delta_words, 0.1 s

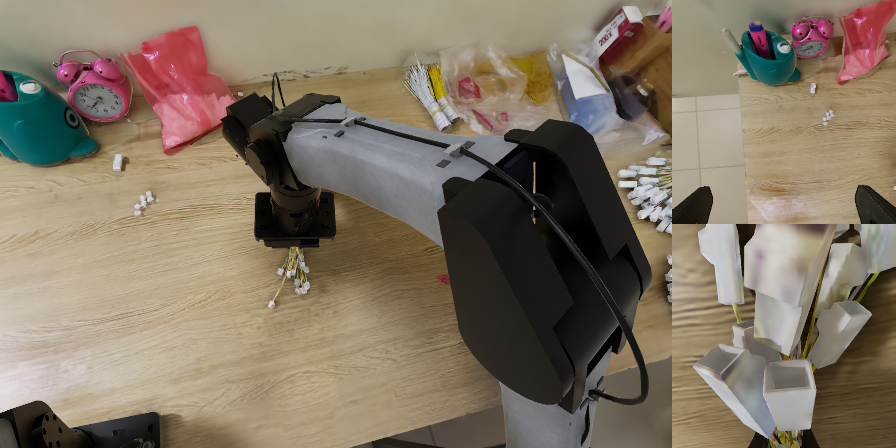R -7 551 234, 0 100 -2, 100 0 6, 15. L -339 255 223, -8 89 45, 98 0 17, 92. Camera 565, 9 90 43, 100 -10 0

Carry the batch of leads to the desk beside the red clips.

R right 1 up 3 near 2 tipaway 0 close 8 L right 0 tipaway 0
